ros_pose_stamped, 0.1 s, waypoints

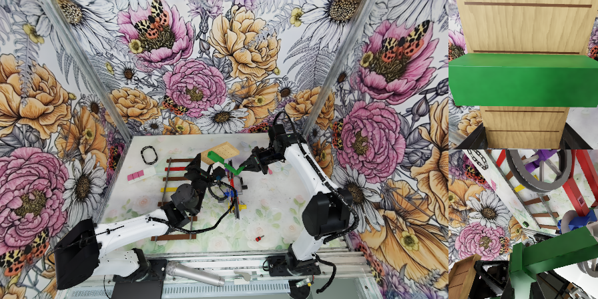R 322 -112 257, 1 82 -57, -56 -47 -68, 14. L 315 37 317, 97 -21 8, -8 -66 -74, 66. Camera -98 -26 885, 63 -1 -77, -3 -100 0
right_pose: {position: {x: 0.3218, y: -0.1122, z: 0.2573}, orientation: {x: -0.847, y: 0.261, z: 0.131, w: 0.444}}
right_gripper: {position: 0.0138}
left_pose: {position: {x: 0.3154, y: 0.0369, z: 0.3171}, orientation: {x: -0.586, y: 0.342, z: -0.699, w: 0.226}}
left_gripper: {position: 0.0658}

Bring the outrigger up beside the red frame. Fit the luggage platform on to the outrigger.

right_pose: {position: {x: 0.3218, y: -0.1122, z: 0.2573}, orientation: {x: -0.846, y: 0.261, z: 0.130, w: 0.447}}
right_gripper: {position: 0.0000}
left_pose: {position: {x: 0.3108, y: 0.0212, z: 0.2984}, orientation: {x: -0.588, y: 0.342, z: -0.698, w: 0.226}}
left_gripper: {position: 0.0241}
